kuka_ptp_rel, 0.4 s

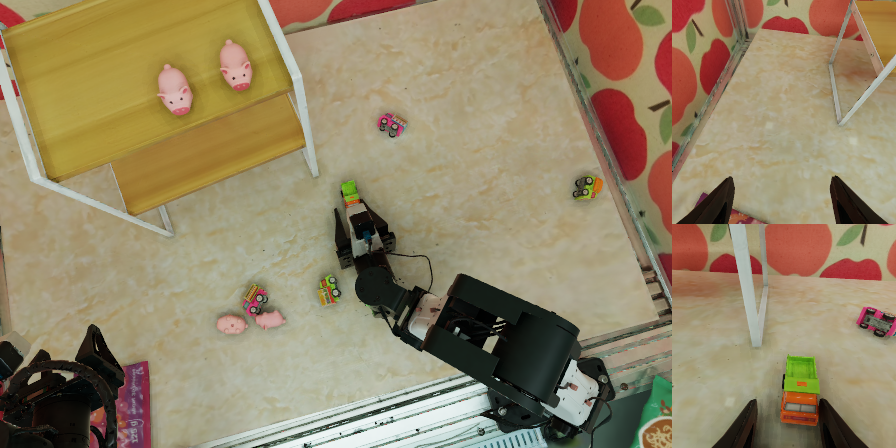R joints 44 130 39 72 40 11, 385 -72 20, 97 5 -24, 6 -100 1, 47. L joints 10 46 33 -22 0 0, 278 352 182, 81 15 -57, 18 -98 0, 70. Camera 235 -2 769, 18 -5 -98, -27 -96 0

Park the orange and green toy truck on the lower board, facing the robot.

R: PTP_REL {A1 -0.32, A2 0.21, A3 0.33, A4 -0.02, A5 -0.37, A6 -0.03}
R: GRIP(46.2)
L: GRIP(70.5)
